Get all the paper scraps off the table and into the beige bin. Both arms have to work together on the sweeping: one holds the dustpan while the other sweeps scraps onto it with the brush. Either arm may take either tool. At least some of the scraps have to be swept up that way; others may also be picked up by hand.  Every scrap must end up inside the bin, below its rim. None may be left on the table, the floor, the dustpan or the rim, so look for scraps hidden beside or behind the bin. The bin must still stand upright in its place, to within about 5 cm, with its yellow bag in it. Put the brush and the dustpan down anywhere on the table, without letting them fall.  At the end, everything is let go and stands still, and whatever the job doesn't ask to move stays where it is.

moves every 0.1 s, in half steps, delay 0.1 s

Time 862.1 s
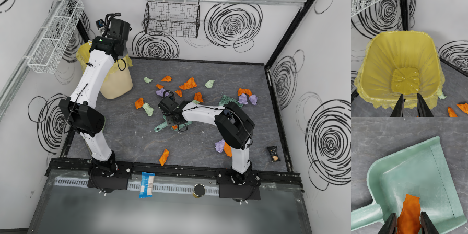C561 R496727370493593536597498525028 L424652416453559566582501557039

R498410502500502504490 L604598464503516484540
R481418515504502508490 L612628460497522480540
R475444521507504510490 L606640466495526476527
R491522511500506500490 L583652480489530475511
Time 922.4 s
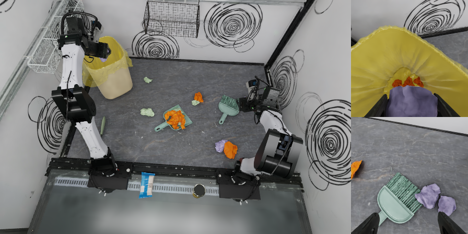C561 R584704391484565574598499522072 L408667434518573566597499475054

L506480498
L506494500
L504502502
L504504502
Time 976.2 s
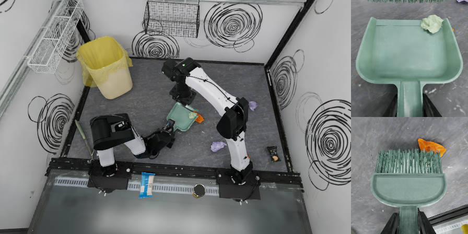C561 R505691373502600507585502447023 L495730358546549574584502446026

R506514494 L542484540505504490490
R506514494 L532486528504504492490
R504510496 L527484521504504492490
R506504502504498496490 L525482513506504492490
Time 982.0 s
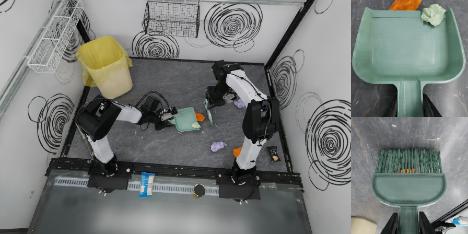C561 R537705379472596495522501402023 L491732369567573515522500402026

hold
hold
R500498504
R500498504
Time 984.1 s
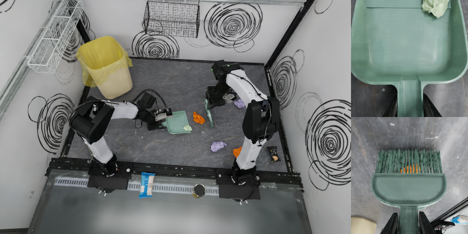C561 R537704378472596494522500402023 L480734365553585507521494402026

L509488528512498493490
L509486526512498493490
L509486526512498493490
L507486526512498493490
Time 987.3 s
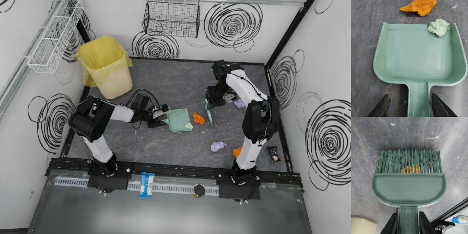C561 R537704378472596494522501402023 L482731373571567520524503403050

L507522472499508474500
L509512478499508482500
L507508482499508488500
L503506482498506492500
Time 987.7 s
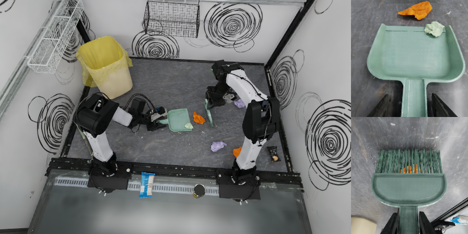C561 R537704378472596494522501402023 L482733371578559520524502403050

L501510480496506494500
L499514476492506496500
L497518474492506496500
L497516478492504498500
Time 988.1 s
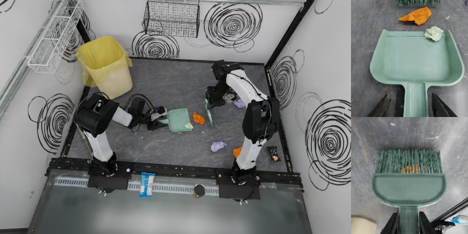C561 R537704378472596494522501402023 L482733371580557520523502403050

L499512484494504500500
L502502494
hold
hold
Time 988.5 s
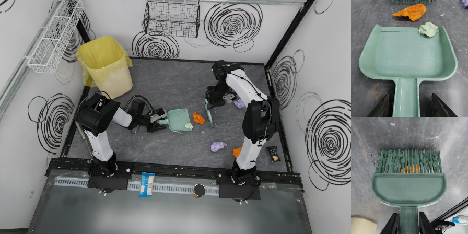C561 R537704378472596494522501402023 L482734369581557517521499402050

hold
L500500500500500500460
L500502500500500500460
L500500500500500500468
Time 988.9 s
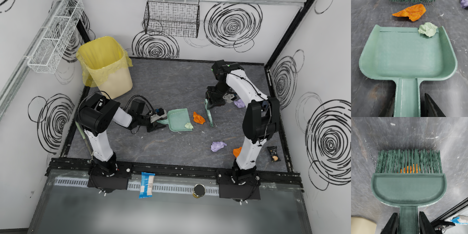C561 R537704378472596494522501402023 L482734369581557517521499402029

L500500500500500500475
L500500502500500500475
L500500502500500500475
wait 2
L498504498498500502490
L498506496
L496504494496500506490
L496502494494500508490
L496496496497498510490
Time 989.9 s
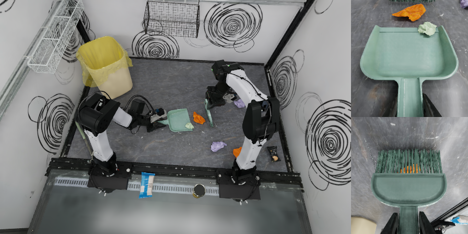C561 R537704378472596494522501402023 L482734369581557517521499402026

L494490498499498512490
L494492500501496514490
L496494504501496514490
L498498504503496514490
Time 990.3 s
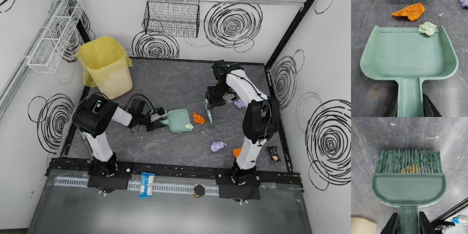C561 R537704378472596494522501402023 L482733369579559515520498402026

L498502504501496514490
L496502504501496512490
L496500504499496510490
L494502502498494508490
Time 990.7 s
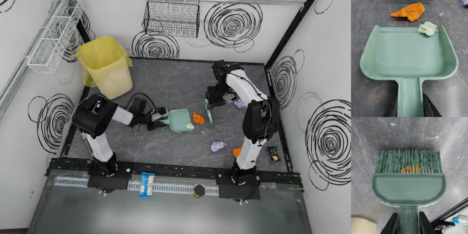C561 R537704378472596494522501402023 L483733369578561515520498402026

L494502502500494508490
L492502500500494508490
L492502500500494508490
L492502500500494508490
L492502500500494508490
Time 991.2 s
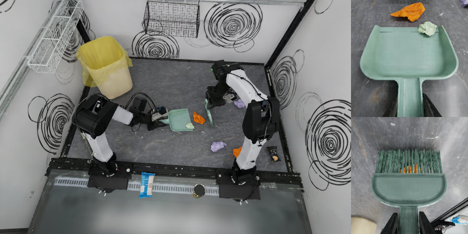C561 R537704378472596494522501402023 L483733369578561514520498402026

L492504500500496508490
L492504502500496506490
L494506502500496504490
L494506502
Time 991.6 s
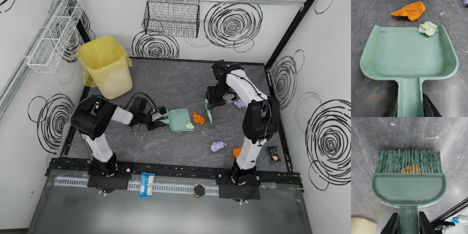C561 R537704378472596494522501402023 L483732369577562515520499402026

L494506502
L496506502
L496504502
L496504500
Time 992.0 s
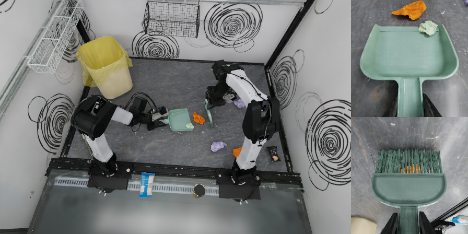C561 R537704378472596494522501402023 L483732369576563516521499402026

L498504500
hold
hold
hold
hold
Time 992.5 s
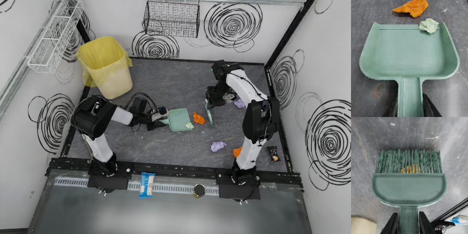C561 R537704378472596494522501402023 L482733369575564516522499403026

hold
R478500503500504500490
R456500508500506500490 L502500500500502502490
R422500504
R400506499
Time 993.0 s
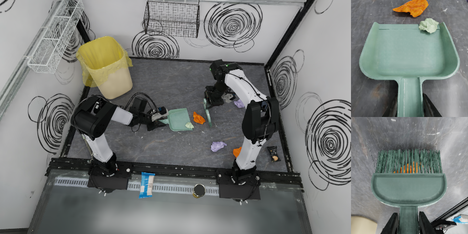C561 R534703378472596495521501402023 L482733369575564516522499403026

R395512487494504500490
R397512483494506500490
R405502483494506504490
R407492483494506508490 L502500500500500504490
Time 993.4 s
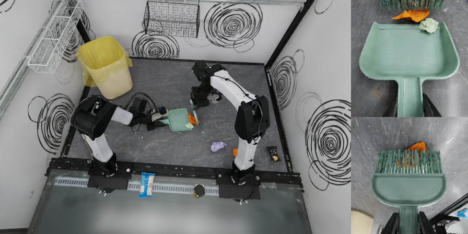C561 R517703376472596494524501403023 L482733369575564516522499402026

R417488486493504512490
R425488486493504514490
R451496491493504510490
R472502495492502506490
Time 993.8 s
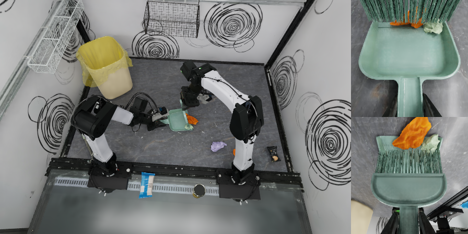C561 R505699373467594494523502403023 L482733369574565516522499403026

R494508496492500502490
R506510492490498499490 L502496500
R542496496490496497490 L502496498498502498490
R572478504490496497490 L502498496
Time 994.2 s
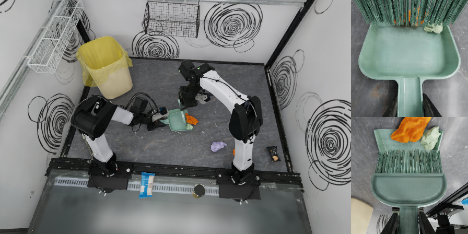C561 R504699373466594493523501403023 L482734369574566516522499403026

R597456523496500500490 L500484492496502494490
R608440532500502504490 L499472488493502490490
R583446520 L496440492497502484490
R554454505502496506490 L498412500501500476490
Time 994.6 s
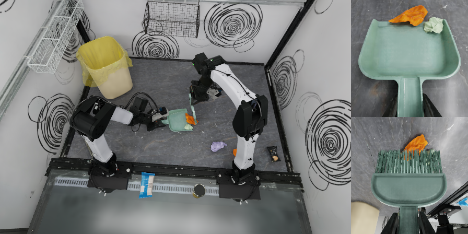C561 R518694379467594493519500402023 L481733368573567515522498403026

R519470489500492504490 L504406506507502474490
R499482480498492502490 L512416503509506474490
R493484484500494504490 L516444497503508478490
R493486488 L516462497499508482490
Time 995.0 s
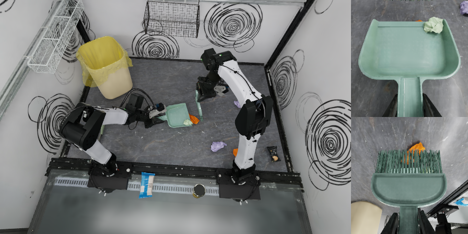C561 R524690380467594494520500402023 L480723369575563519524501403026

R493488488 L514468499499506482490
R493488488 L516466501501506482490
R493488488 L516464503503506482490
R493488490 L516464505503506482490
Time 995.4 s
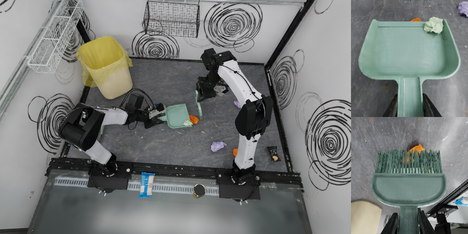C561 R523690380467594494521501402023 L480723368576563518523500403026

R496494492 L516466505503506484490
R498498494 L514472505503506486490
L512478503503504490490
L506488502504502494490
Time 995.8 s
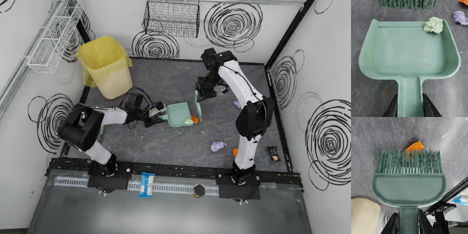C561 R523688379465594494522501402023 L481720369579559517522499402026

L504494500
hold
L498504498
L498506498
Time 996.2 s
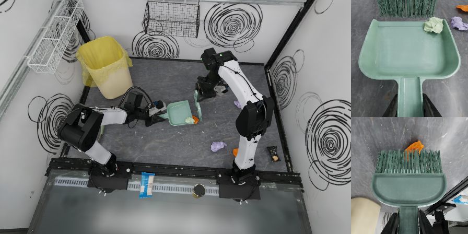C561 R523688379465594494522501402023 L482718370581556518521500402026

L498506498
L498506496
L498506498
L498506498
L498506498
L498506498
L496506498
L496506498
L498506498
L498506498
L498506498
R526504505502498492490 L517508511496494504490
R552508507501494484490 L539510524494490508490
R612510528505494472490 L594510539493490512490
R661512550510496461490 L641508555495492514490
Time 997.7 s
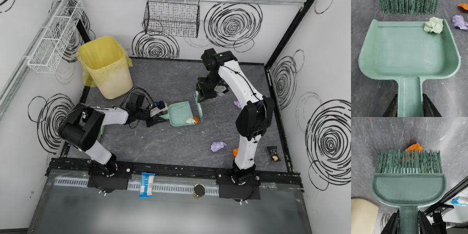C561 R525689378468594492524501403023 L485719369579559517522498403026

R696512568512500455490 L668502565497494514490
R702516573512496453490 L668504567495492514490
R698524570509494451490 L660506568493488516490
R696534568505492452490 L656510566493488518490
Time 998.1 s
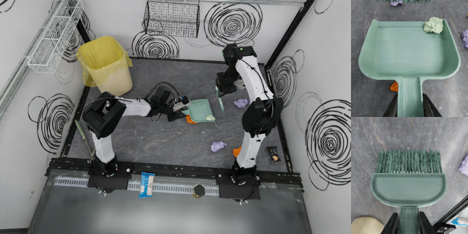C561 R552688388484599501521504402023 L513719377577563514519498402026

R698536566503494452490 L653510562495490516490
R700532570505494452490 L651508560499492514490
R688532562504494458490 L611530546499494514490
R673534557502494464490 L572554532499494516490
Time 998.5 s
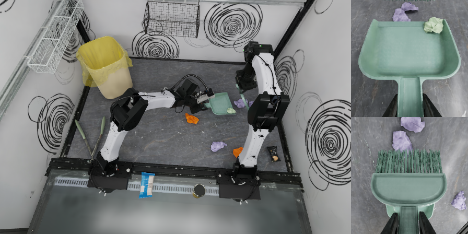C561 R580692396503600503521502402023 L541717388575565515520500402026

R635540547499494482490 L527572519495494516490
R606546538496494496490 L507576514495494514490
R582552534497496510490 L501562510497496510490
R570556532497498520490 L503544510
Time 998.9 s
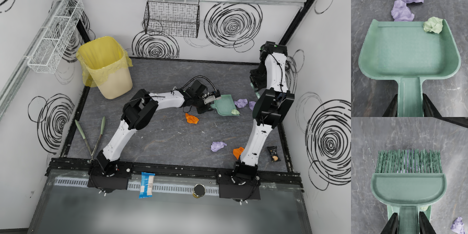C561 R601697402509600503522501402023 L546727390570570514521499402026

R549552523497500520490 L503536512
R533546516497498514490 L503534512502498498490
R514538507497498510490 L503534512
R511534509496498506490 L500538508
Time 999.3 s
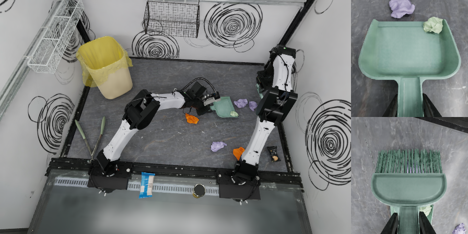C561 R607702404500600503521503402023 L546729390570570514521499402026

R508534508494498502490 L500534506
R508538508494500500490 L502528506
R510534505494500500490 L502520506
R512530505 L502520506
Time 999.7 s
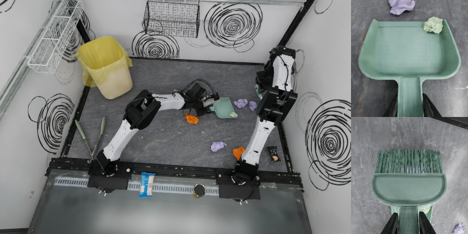C561 R607703404499600502522503403023 L546731390570570514521499402026

R512530503 L502520506
R512530503 L502520506
R512530503 L500520506
R512530503 L500514504
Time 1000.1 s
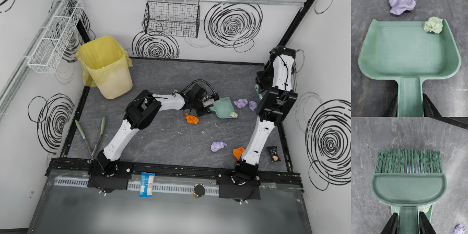C561 R607704404499600502522502403023 L547732390571569515521499402026

R510526503 L498510502
R506518504 L496510500
R506504504 L494510500
R506496502 L494508500
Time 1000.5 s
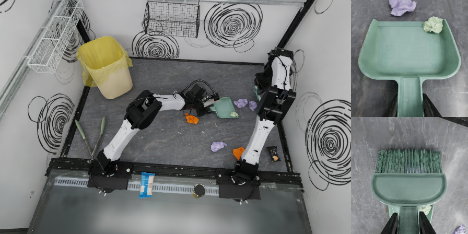C561 R607708405498600500523500403023 L547732391571569515521500402026

R506496500 L494508500
R504496500 L494508500
R504496500 L494508500
R504496500 L496508500
R504496500 L496508500
R504496500 L496508500
R504496500 L494506498
L494506498
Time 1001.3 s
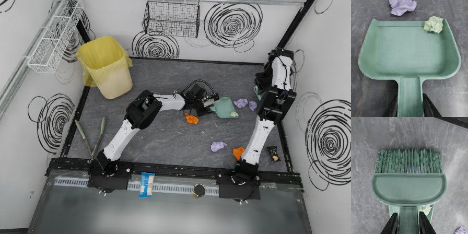C561 R607707405498600500522500403023 L547733391571569515521499402026

L494506498
L496504498
L496504498
L496504498
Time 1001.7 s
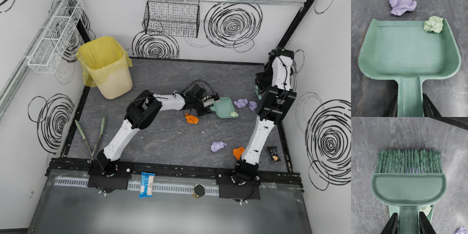C561 R608707405499600500522501403023 L547733391571569515521499402026

L496504498
L498504498
hold
hold
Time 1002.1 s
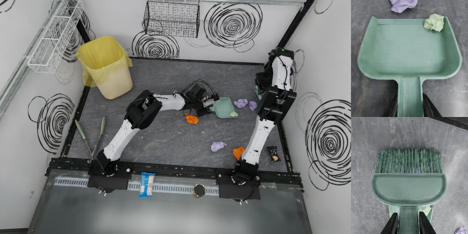C561 R608707405499600500522501403023 L546733391570570515521499402026

hold
R476498497500502506490 L500500498498500502490
R452496493499504512490
R411492487497502520490
R379486480497502526490
R363476475498498532490 L500502498498500502490
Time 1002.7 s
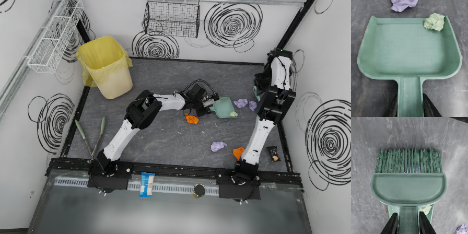C561 R604708404496600499521500402023 L546733391569570515522499402026

R362474469496498536490
R387472476496502536490
R407474479496506536490 L502504498500500502490
R405470477496508530490 L502504498
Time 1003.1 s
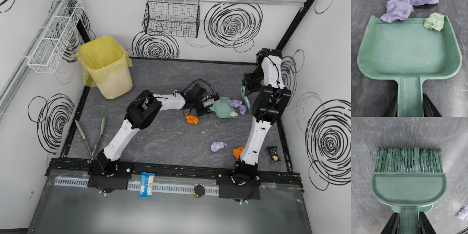C561 R588707402484599497523500403023 L546733391569571515522499402026

R392468472495506526490
R374462465497502520490 L500502502500500502490
R370456461499498514490 L502500502
R402458469501500510490
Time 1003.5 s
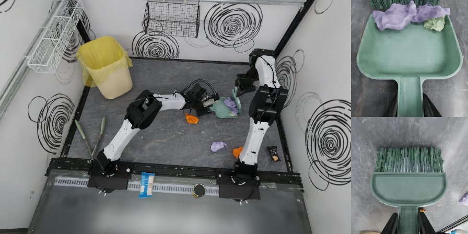C561 R573705399476597493523499403023 L546734391568572514522499402026

R435464477502502508490
R467478478498504506490 L504494502
R491488476494506500490 L504492502
R511480479497506484490 L506490502
